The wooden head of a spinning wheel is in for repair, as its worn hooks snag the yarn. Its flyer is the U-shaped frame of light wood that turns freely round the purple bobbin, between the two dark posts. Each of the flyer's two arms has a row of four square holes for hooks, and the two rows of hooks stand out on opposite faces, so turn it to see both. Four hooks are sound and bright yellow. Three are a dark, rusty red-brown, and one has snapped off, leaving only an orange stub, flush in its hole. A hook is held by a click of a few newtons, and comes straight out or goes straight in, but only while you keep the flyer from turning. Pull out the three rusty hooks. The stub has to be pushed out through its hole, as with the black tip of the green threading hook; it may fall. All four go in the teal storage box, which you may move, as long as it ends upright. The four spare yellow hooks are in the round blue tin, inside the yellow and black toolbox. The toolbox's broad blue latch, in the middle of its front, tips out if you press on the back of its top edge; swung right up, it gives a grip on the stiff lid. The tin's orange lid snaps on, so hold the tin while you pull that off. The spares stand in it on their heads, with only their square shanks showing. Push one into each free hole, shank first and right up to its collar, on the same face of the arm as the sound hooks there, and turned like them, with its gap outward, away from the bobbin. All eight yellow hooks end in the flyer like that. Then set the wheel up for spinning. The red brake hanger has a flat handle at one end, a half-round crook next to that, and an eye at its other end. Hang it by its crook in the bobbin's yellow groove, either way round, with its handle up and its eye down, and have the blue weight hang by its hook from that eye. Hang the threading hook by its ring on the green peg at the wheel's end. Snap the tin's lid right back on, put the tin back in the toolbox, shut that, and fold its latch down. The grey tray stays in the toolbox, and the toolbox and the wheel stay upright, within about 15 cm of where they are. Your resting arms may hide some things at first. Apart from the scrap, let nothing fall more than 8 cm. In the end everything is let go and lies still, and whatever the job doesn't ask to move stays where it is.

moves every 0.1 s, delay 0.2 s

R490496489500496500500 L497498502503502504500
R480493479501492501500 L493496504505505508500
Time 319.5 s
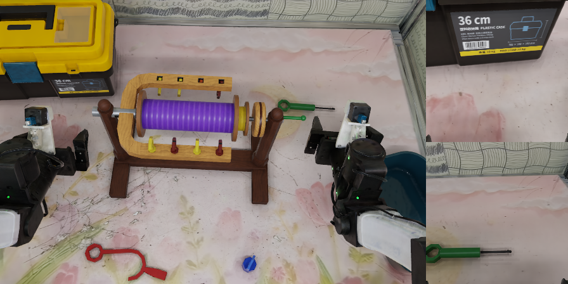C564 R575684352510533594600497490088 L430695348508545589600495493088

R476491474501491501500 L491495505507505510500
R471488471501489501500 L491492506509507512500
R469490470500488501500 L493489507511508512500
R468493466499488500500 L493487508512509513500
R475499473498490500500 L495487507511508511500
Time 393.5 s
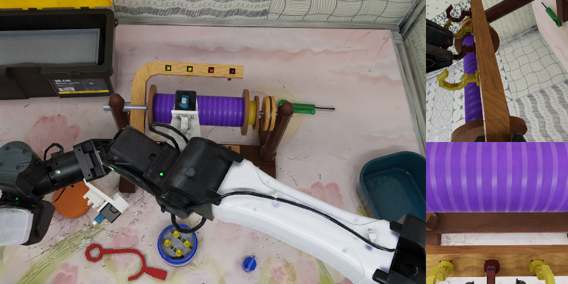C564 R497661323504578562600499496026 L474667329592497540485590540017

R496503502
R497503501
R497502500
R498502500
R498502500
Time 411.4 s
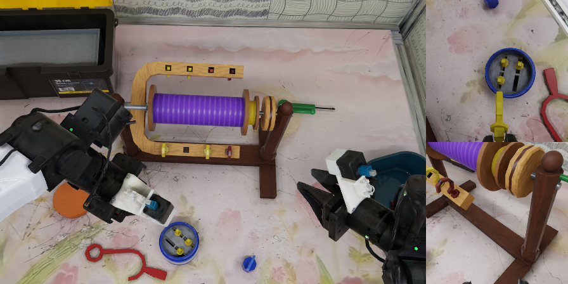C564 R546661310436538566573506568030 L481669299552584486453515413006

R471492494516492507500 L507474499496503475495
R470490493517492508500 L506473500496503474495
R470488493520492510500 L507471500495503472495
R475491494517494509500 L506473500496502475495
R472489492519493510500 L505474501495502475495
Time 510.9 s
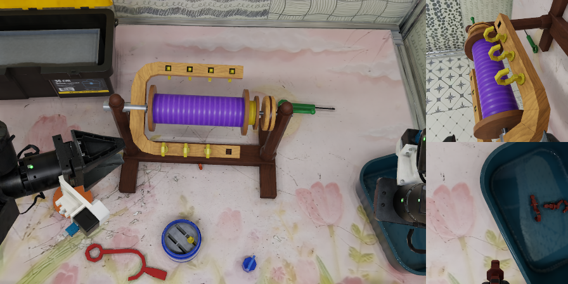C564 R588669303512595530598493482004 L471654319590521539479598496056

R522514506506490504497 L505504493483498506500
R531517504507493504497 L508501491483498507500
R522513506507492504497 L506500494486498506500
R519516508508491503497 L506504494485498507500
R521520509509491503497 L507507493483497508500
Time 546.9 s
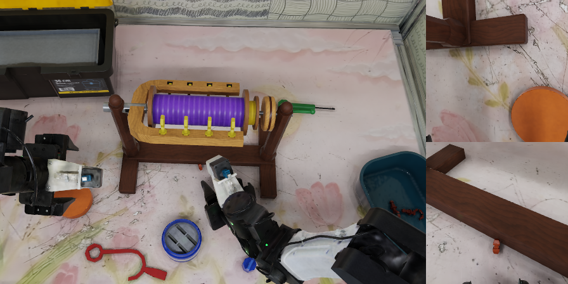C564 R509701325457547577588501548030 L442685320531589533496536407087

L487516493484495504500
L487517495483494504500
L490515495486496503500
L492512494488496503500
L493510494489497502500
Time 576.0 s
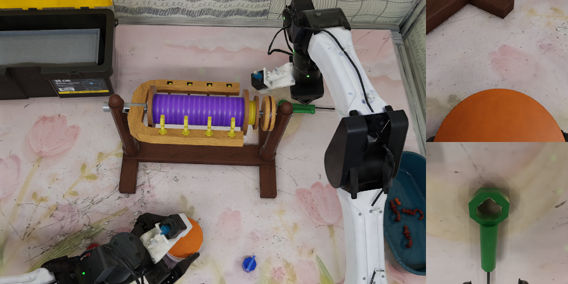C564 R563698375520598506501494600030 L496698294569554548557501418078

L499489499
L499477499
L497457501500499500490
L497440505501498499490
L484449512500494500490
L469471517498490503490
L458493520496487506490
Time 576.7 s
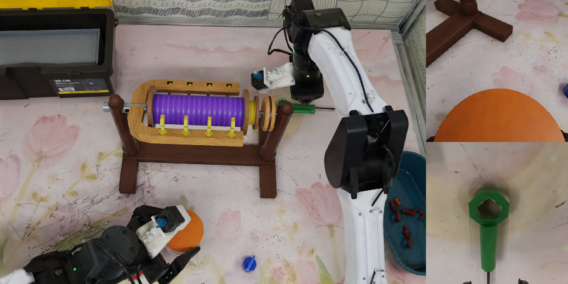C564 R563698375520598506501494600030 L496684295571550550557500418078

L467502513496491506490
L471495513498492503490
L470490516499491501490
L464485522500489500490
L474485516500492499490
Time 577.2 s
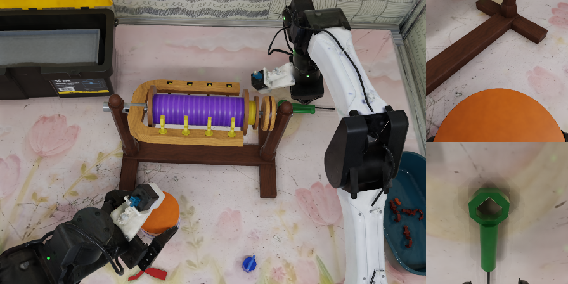C564 R563698375520598506501494600030 L483680302561554558569501427078

L477483516500493499490
L476482518501493498490
L470479523501491498490
L477480518502493498490
L481479518502494498490
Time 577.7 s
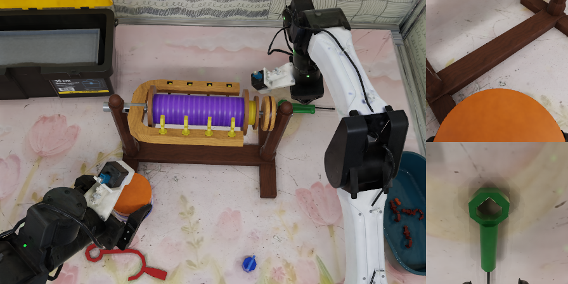C564 R563698375520598506501494600030 L470678311550556566580501440078

L479479520502494498490
L473478527502491498490
L480481521502494498490
L484482521502495498490
L483481524502494498490
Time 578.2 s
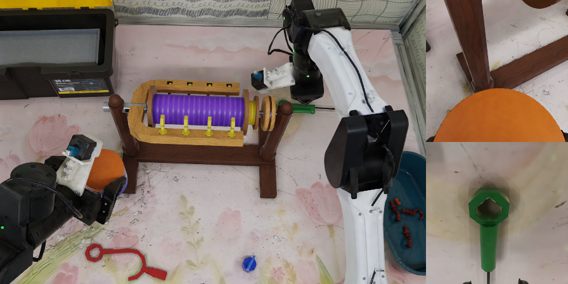C564 R563698375520598506501494600030 L458674320538556574588501453078

L477479531503490498490
L483479525504493498490
L483477525504493498490
L481475530505492498490
L476472537506489498490
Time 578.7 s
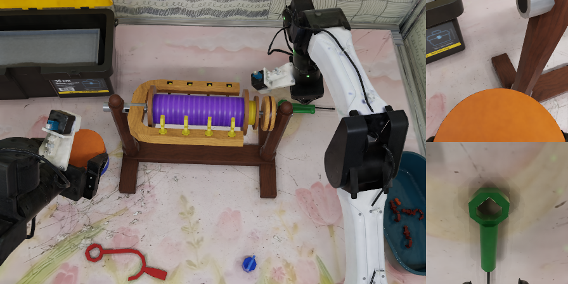C564 R563698375520598506501494600030 L449673329528558576593501464078

L483475528506492498490
L483475529506492498490
L480473533506491498490
L475472540506488498490
L481474532507491498490
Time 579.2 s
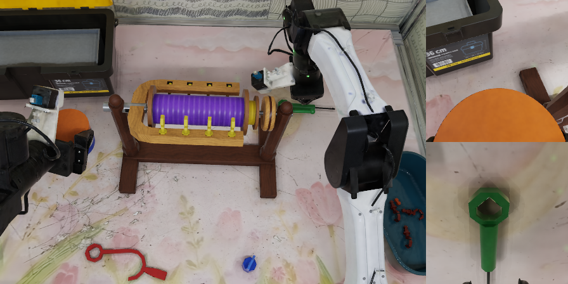C564 R563698375520598506501494600030 L441670339519559579597501475078

L483475533507491498490
L482475536506491498490
L478474544506489498490
L482475535507491498490
L485477535507492498490
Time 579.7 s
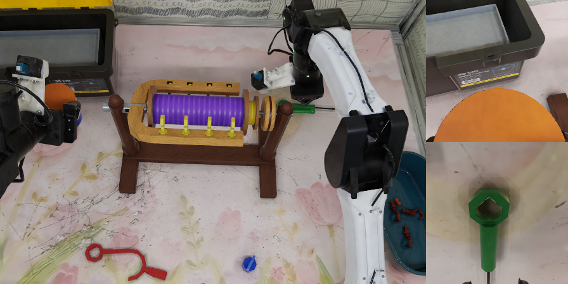C564 R563698375520598506501494600030 L433667352510559580599501486078

L488479535506493499490
L488479539506493499490
L489479534506494499490
L491480528506495498490
L493481524506496498490
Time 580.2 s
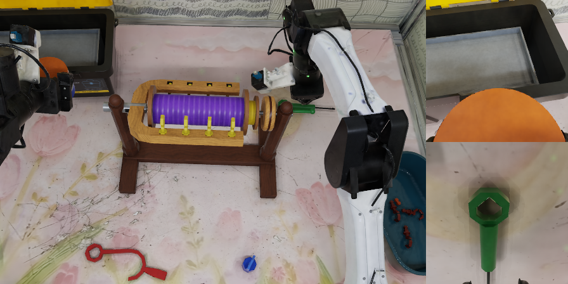C564 R563698375520598506501494600030 L429665365504558581600502494078

L495483521506497499490
L496484519505498499490
L497485517505498499490
L496484516505498499490
L496485515505498499490
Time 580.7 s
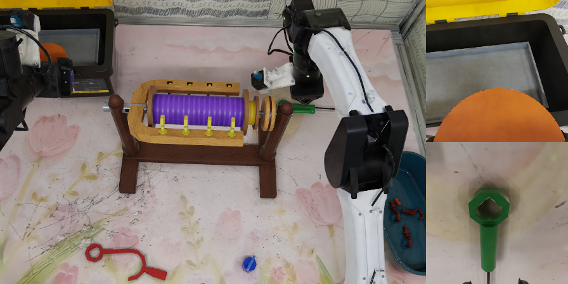C564 R563698375520598506501494600030 L428665372502558582600502496078

L496485515505498499490
L496485514505498499490
L496485511505498499490
L496485508505498499490
L496484507505498499490
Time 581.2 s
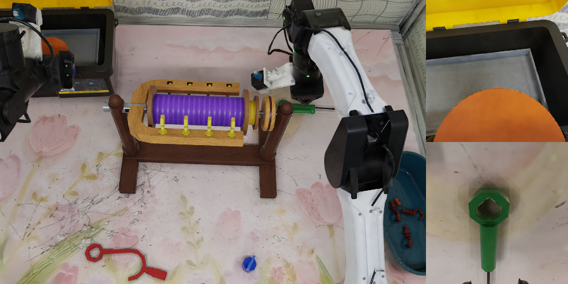C564 R563698375520598506501494600030 L428665376502558582600502496078

L496484507505498499490
L496485507505498499490
L496486506504498499490
L497490504503499499490
L499495502
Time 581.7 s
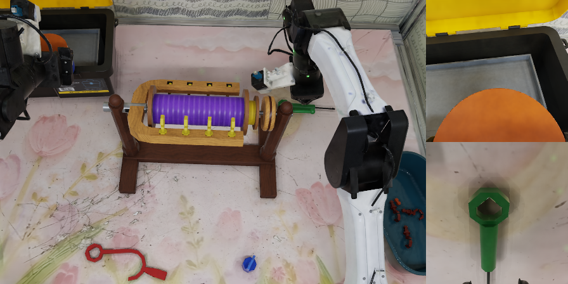C564 R563698375520598506501494600030 L427663377502556583600501497078

hold
hold
hold
L501501513
L502502527
L502505538
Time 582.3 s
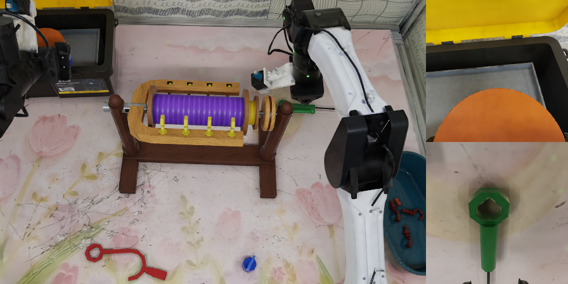C564 R563698375520598506501494600030 L427661378501554584600501498078

L502509538
L501514525
L501516514
L501518506
L501517506
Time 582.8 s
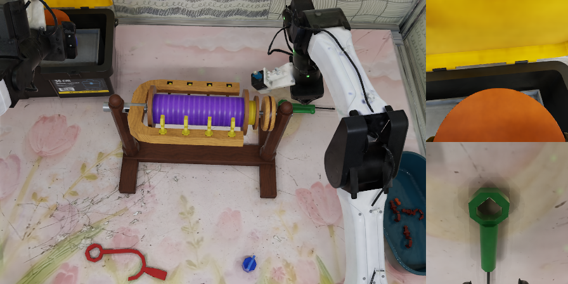C564 R563698375520598506501494600030 L427663391501554584600501498078

L501519506
L501521504
L501524503
L501525501
L501524500
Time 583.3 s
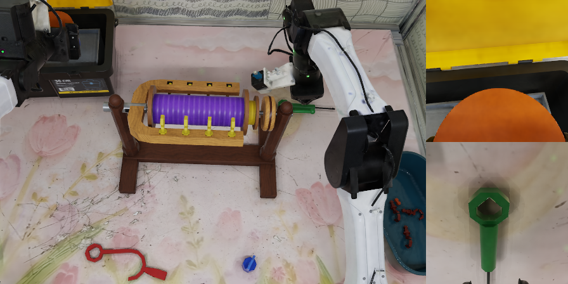C564 R563698375520598506501494600030 L427668395501553585600501499078

L501523498
L501521497
L500521496
L500522496
L501524496
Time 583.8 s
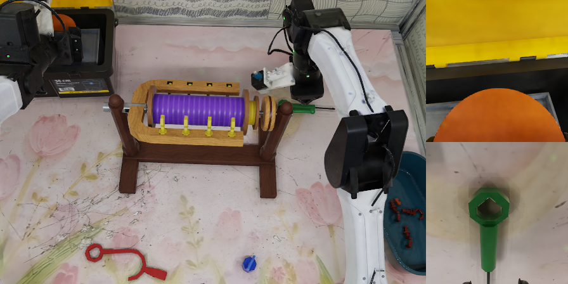C564 R563698375520598506501494600030 L427672396501552585600501499078

L501522496
L501519495
L501516495
L501514495
L501514495
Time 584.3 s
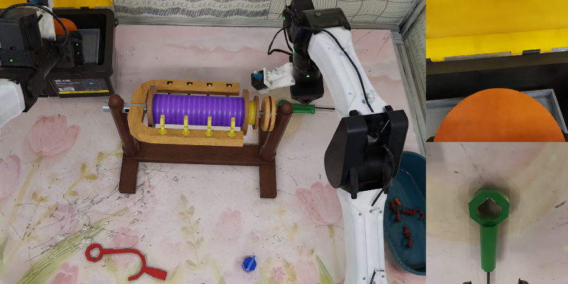C564 R563698375520598506501494600030 L427674396500552585600501499078

L501515494497501500490
L501514495497501500490
L501509497
L501503499
hold
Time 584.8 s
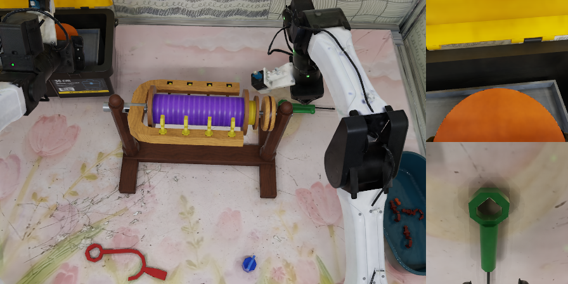C564 R563698375520598506501494600030 L427678395500554584600501499078

hold
L501501499500500500514
L501501499500500500511
L501501499500500500510
L500502499
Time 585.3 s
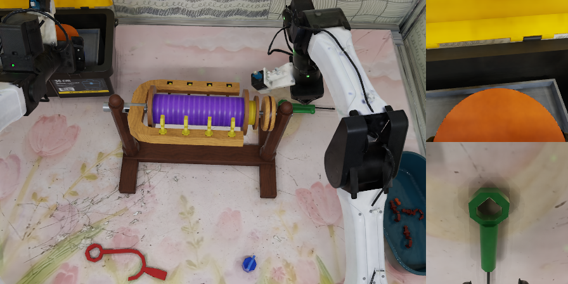C564 R563698375520598506501494600030 L427678395501553585600501498082

L500503498
L500503498
L500490491
L500476485
L499469472
L499460463500499499500
L498461457
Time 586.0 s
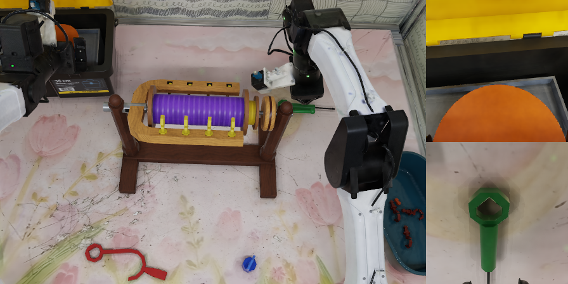C564 R563698375520598506501494600030 L427677393501554584600501498087

L499473468
L493479474499495493500
L487482478498490487500
L481481479498486481500
L477475482499484478500
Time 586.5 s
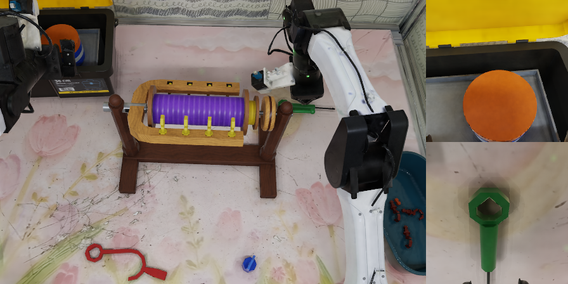C564 R563698375520598506501494600030 L426665382501553585600498500087

L478474486500484477500
L480475487500484476500
L481473490501484476500
L481467492502484476500
L481462495503484476500
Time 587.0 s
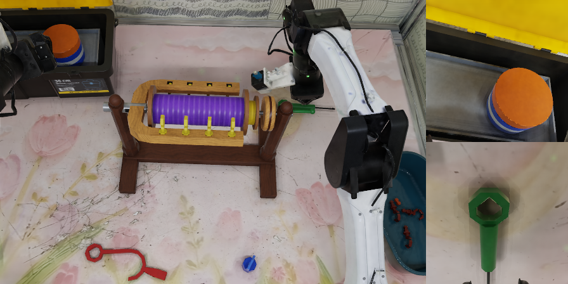C564 R563698375520598506501494600030 L417661377497555584594474520087

L481462496503484476500
L481464497503484476500
L481467497502484476500
L481468498501484476500
L481470499501484476500
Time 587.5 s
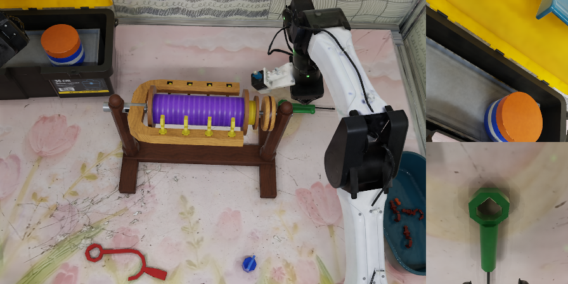C564 R563698375520598506501494600030 L408653376495554584577449538087

L482475501500484476500
L482482503498484475500
L481487505497484475500
L481487506497484475500
L480486508498484475500
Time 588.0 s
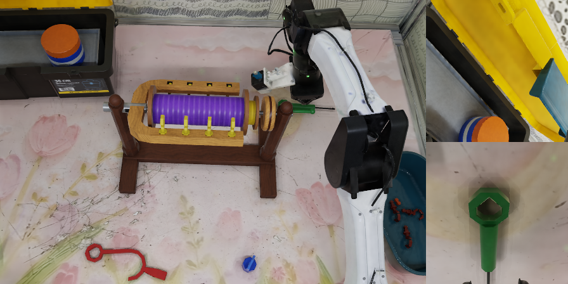C564 R563698375520598506501494600030 L400641378492552585551429548087

L479484511498484475500
L479488520498485477500
L480492527497487479500
L485499524496490483500
L490511525496493488500
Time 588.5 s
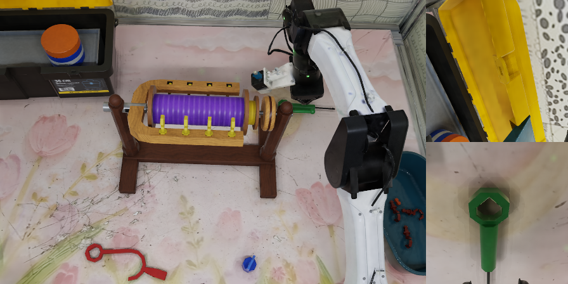C564 R563698375520598506501494600030 L390633385489552584519418553087

L494518524495496491500
L497515517496497495500
L498515517497498497500
L499513514498499498500
L499509518
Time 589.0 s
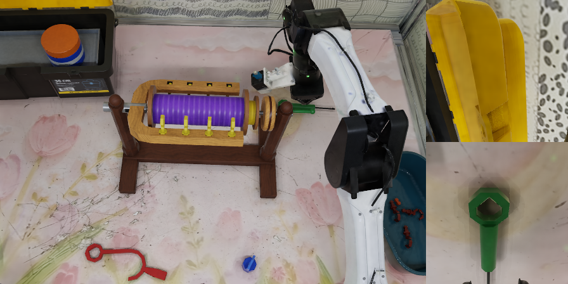C564 R563698375520598506501494600030 L386638397490556583505418556087

L500506513
L501506511
L501504510
L501502510
L501504510
